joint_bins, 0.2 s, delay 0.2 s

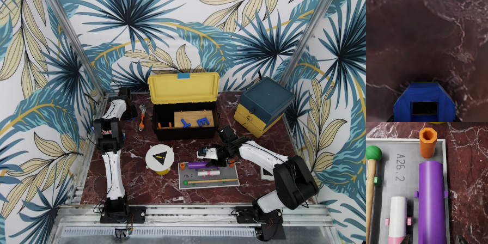R joints 27 85 48 -32 -31 -62, 229 -86 77, 1 60 -80, 100 6 5, 39. L joints 4 140 117 -49 -5 -18, 543 359 14, 29 12 -95, 37 -93 0, 44. Camera -146 11 974, 56 2 -83, 0 -100 -2

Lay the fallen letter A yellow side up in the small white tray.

117 128 137 102 109 153 103 127 121 130 116 128 128 101
